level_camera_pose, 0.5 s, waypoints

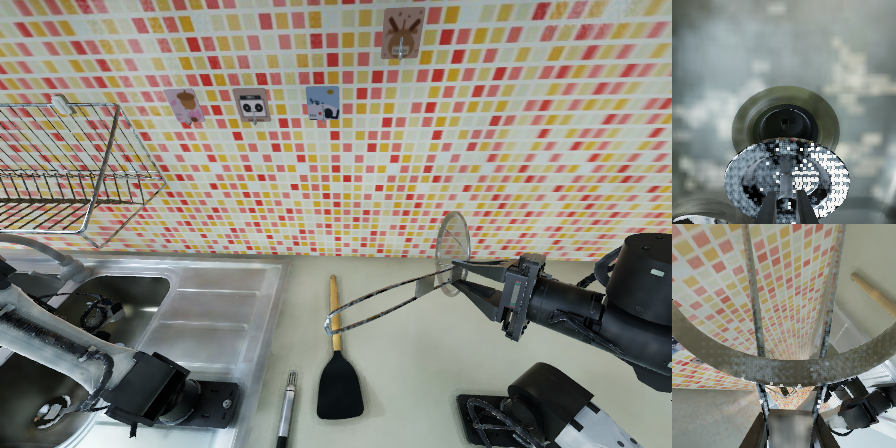R 179 300 208, -67 33 67, -12 84 -53, 26. L -628 656 214, 2 100 4, 100 -2 -5, 12. Camera 565, -2 68 73, 100 3 0
R545575302433533567488584447026 L343664303502600504600498495012

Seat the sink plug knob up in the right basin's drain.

R529559302417491555477596481000 L343667303501600502600499493000
